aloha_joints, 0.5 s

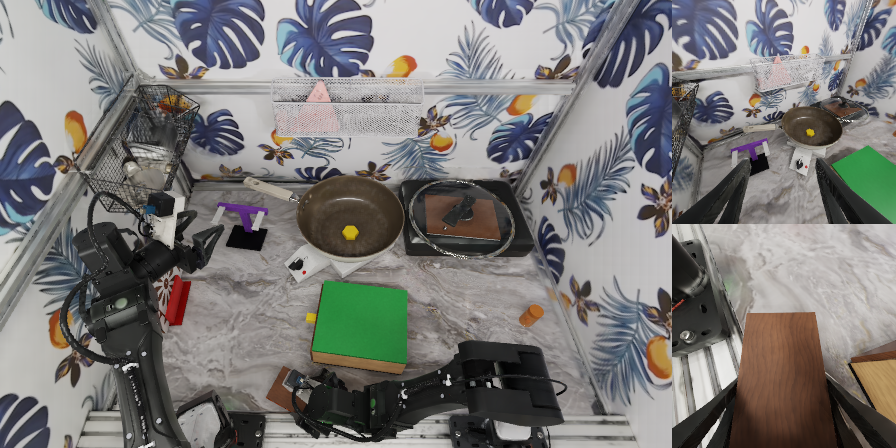R joints 88 105 45 14 17 15, 70 119 30, 31 65 -69, 90 -43 0, 78. L joints 32 55 60 -22 57 15, 302 304 371, 85 -49 -17, -50 -86 0, 64. Camera -122 54 902, 62 0 -78, 0 -100 1
[0.558, 0.958, 1.046, -0.392, 0.995, 0.264, 0.69, 1.537, 1.833, 0.788, 0.247, 0.289, 0.268, 0.83]

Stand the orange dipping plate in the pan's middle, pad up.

[0.558, 0.958, 1.046, -0.392, 0.995, 0.264, 0.69, 1.516, 1.548, 0.959, -0.208, 0.362, 0.179, 0.40]
